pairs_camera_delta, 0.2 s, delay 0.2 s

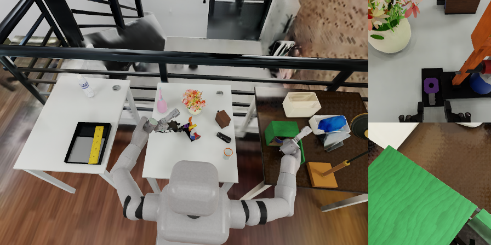R 681 112 1364, 41 -10 91, 62 76 -19, 4. L -32 27 1421, 68 2 74, 48 75 -46, 31. Camera 1279, 0 -52 -85

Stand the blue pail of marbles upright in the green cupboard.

R: position x=+0 y=-3 z=+0 rotation rx=+0.0 ry=-0.3 rz=+0.2 grip=+14 | L: position x=+0 y=+0 z=+0 rotation rx=+0.0 ry=+0.1 rz=+0.1 grip=-2
